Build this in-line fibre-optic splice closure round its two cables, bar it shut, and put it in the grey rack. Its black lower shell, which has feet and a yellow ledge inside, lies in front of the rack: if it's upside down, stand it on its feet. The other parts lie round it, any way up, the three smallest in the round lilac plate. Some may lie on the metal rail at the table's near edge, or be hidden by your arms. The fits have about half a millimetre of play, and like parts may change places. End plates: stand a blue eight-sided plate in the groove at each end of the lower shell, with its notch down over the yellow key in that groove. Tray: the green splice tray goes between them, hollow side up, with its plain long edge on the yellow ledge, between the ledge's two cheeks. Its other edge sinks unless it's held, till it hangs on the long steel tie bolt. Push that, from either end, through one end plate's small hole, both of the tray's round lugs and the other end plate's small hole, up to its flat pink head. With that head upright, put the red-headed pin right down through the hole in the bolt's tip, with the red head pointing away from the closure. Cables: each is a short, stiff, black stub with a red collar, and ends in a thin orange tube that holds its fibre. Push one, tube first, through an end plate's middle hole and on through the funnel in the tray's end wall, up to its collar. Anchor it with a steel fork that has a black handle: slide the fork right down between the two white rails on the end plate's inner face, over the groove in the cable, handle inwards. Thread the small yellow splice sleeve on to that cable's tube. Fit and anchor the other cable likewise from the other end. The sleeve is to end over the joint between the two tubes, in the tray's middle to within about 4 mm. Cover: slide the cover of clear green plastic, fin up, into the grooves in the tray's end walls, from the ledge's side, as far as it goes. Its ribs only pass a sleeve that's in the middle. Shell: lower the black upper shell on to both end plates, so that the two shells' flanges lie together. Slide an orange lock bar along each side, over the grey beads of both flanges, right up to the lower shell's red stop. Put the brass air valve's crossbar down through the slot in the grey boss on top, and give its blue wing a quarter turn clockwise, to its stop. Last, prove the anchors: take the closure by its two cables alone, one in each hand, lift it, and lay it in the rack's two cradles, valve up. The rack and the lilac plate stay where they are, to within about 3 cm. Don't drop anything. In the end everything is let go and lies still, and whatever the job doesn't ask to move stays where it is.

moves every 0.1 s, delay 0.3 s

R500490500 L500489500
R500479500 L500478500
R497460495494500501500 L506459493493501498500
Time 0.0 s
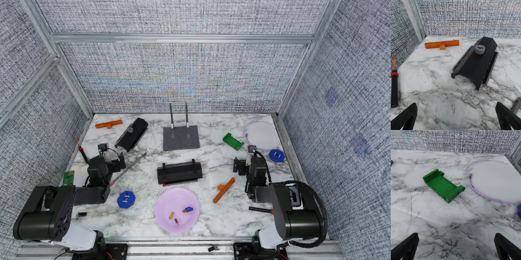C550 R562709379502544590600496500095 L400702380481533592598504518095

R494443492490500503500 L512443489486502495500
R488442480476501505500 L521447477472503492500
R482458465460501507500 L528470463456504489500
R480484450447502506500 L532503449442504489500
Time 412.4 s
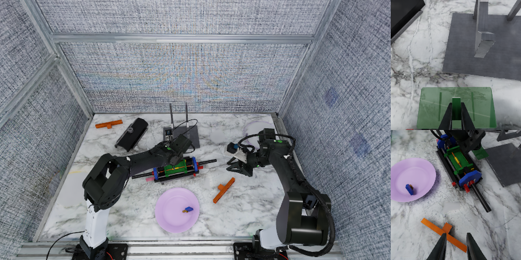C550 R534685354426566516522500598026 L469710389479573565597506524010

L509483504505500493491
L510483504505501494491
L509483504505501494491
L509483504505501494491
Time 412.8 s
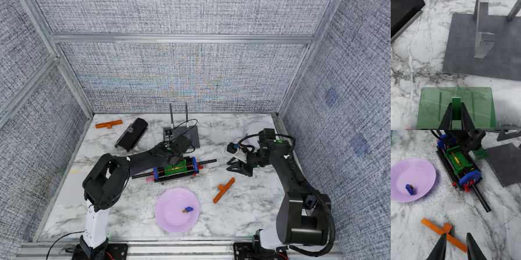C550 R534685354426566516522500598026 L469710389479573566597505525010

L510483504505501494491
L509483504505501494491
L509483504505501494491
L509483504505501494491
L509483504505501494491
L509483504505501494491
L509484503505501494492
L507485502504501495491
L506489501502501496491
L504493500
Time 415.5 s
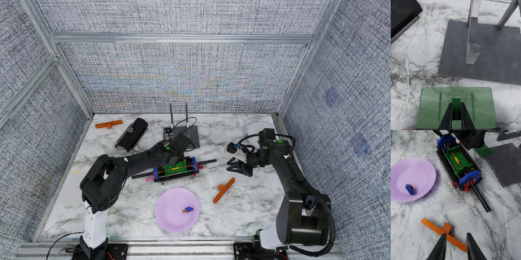C550 R534685354426566516522500598026 L471706390483571569597499524010

hold
L502500497
L503501494501500500491
L504502491
L502504490501500501492
L500506491
L498506492502498502491
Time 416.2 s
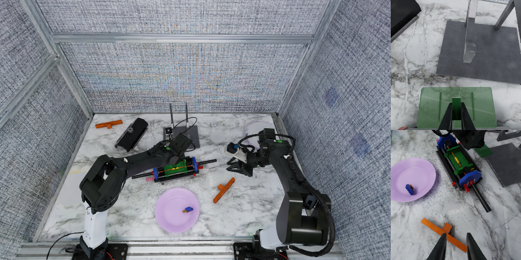C550 R534685354426566516522500598026 L472705389485571569597498524010

L497504495502498503491
L496502498502498503491
L495500501502498502491
L494500502502498502491
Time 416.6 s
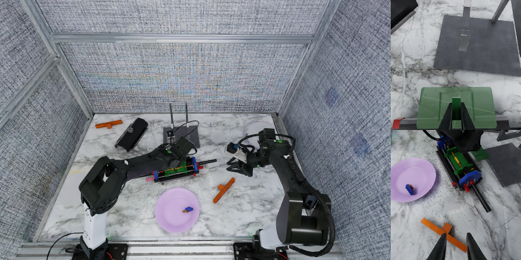C550 R534685354426566516522500598026 L473707386486571569597498522010

L494501502502498502491
L494501501502498502491
L493501501502498502491
L493501501501498502491
L493501501501498503491
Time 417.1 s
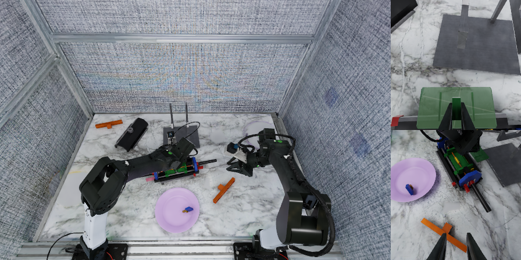C550 R534685354426566516522500598026 L474707385486571569597498522010

L494501501501498503491
L494501501501498503491
L494501501501498503491
L494501501501498502491
L494501501501498503491
L495501501
L495502501
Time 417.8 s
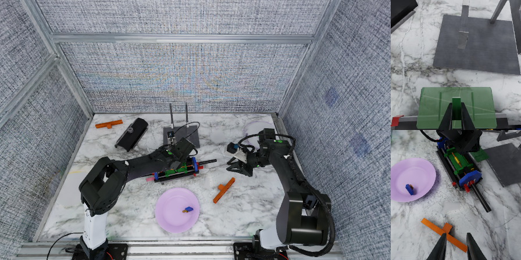C550 R534685354426566516522500598026 L474707385486570570597498523010

L495502501
L495502501
L495502501
L496502501
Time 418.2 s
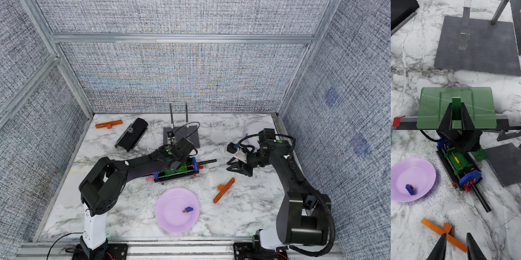C550 R534685354426566516522500598026 L474706385485570570597498523010

L496502501
L496502501
L496502500
L496503500
L496503500
L497503500
L497502500
L497503500
L497503500
L496503500
L497502500
L497503500
L497503500
L497503500
L497502500
L497503500
L497503500
L497503500
L497503500
L497503500
L497503500
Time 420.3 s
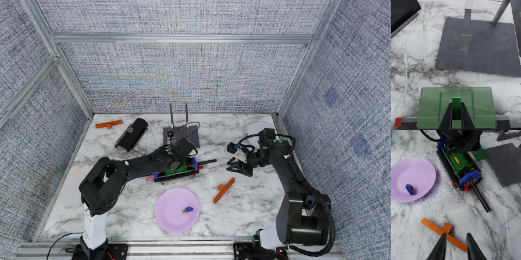C550 R534685354426566516522500598026 L473706385484569570597499524010

L498503500
L499503499
L499505498
L500506496
L500508495
L500509494
L501509493
L503507494
L504505496
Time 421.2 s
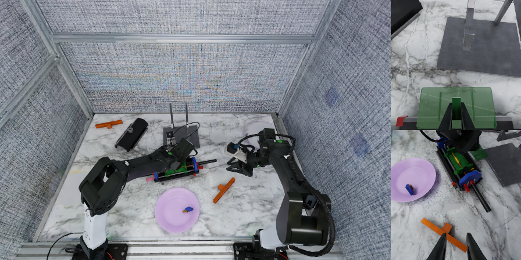C550 R534685354426566516522500598026 L472707385483569570597500524010

L504502498
L504501499
L503501499
L503501499
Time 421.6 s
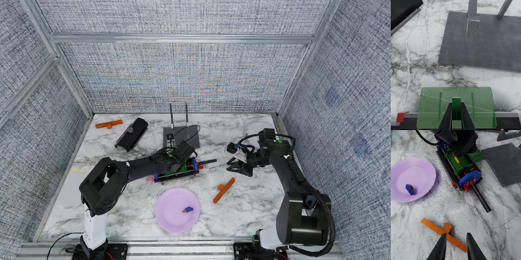C550 R534685354426566516522500598026 L472709383482570569597501524010

L503501500
L503501500
L503501499
L503501500
L503501500
L503501500
L503501500
L503501500
L503501499
L502502499
L501501499
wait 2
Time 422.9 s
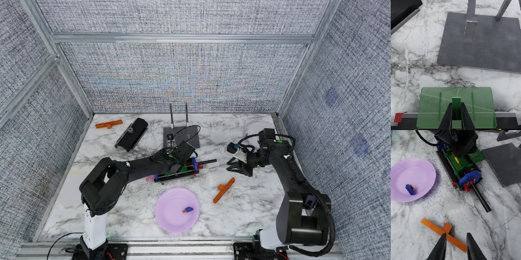C550 R534685354426566516522500598026 L473709383483569570597500524010

L501501499
L501501498501499500491
L501501498
L501501498
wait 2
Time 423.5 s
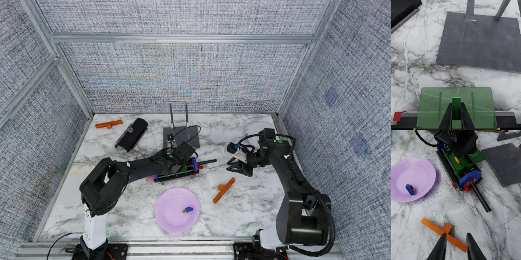C550 R534685354426566516522500598026 L473709383483569570597500524010

hold
L499501499
L500502498
L500501498
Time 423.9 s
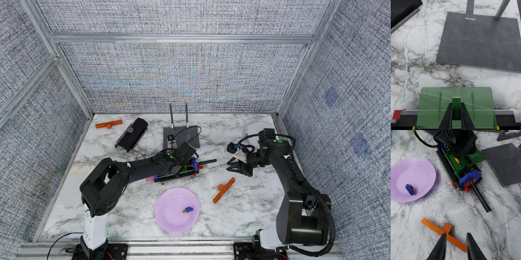C550 R534685354426566516522500598026 L473709383482569570597499525010

hold
hold
hold
hold
L500500498
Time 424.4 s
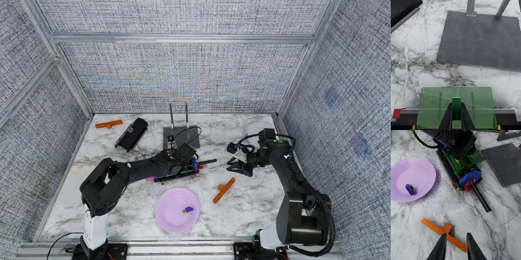C550 R534685354426566516522500598026 L473709382482569570597500525010

L500500497
L501500495
L502498495
L502498494
L501498494
L500499494
L500499493
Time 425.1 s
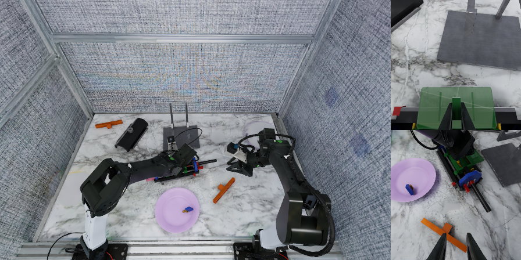C550 R534685354426566516522500598026 L473710381482568571597500525010

L501499492
L501499490
L501499491
L500499492
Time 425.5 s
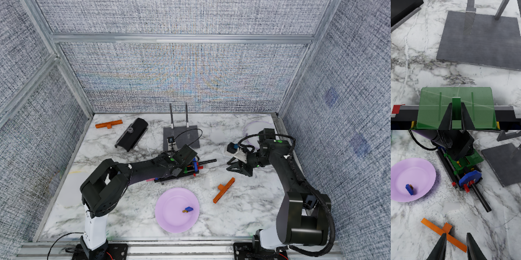C550 R534685354426566516522500598026 L474709381482568571597499526010

L500500493
L500500493498502500491
L500500494498502500491
L500500494497502501492
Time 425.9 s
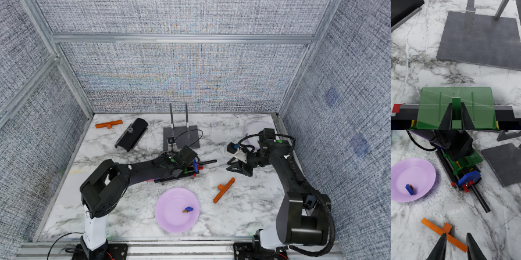C550 R534685354426566516522500598026 L474709380482567572597499526010

L500500494497502501491
L500500494497502501491
L500500494497502501491
L500500494497502501491
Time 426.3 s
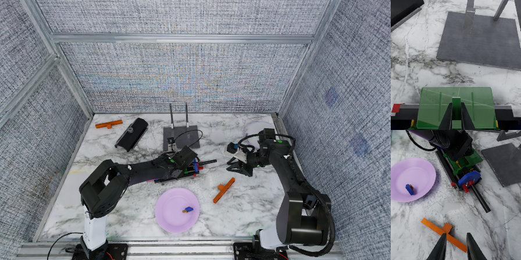C550 R534685354426566516522500598026 L474709380482567572597498526010

L500500494497502501491
L499501494497501501491
L499502495497501501491
L499503496497501501491
L500503497
L500503497
L500503497
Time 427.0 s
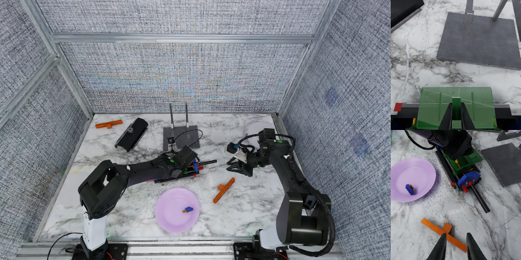C550 R534685354426566516522500598026 L474708380482567572597498526010

L500503497
L500503497
L500503497
L500503497
L500503498
L500503498
L499503498
L499503499
L499503499
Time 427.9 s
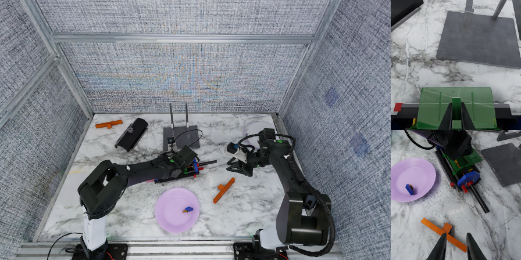C550 R534685354426566516522500598026 L474708379483567572597498525010

L499503499
L499503499
L499503499
L499503499
L499502499
L499502499
L499501501
L498500503500500500491
L497502505499500501492
L495502508499500502491
L495502508
L497501507
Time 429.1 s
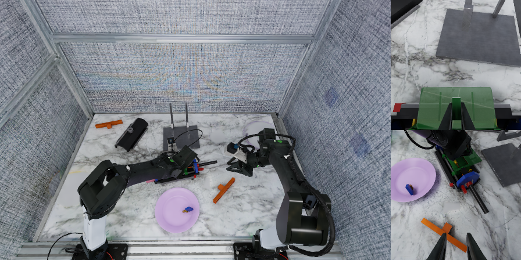C550 R534685354426566516522500598026 L475709379484569571597498525010

L497501507
L497501507
L497501507
L497501507
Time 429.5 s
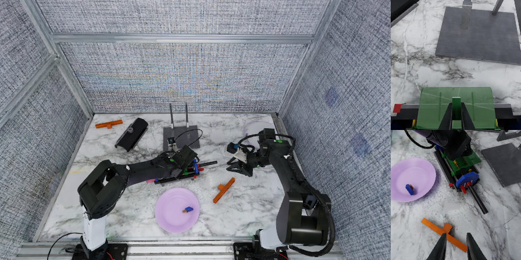C550 R534685354426566516522500598026 L475709378484570570597499524010

L497501507
L499500508
L499500507503499500492
L500500506503499500492
L502499505503499499491
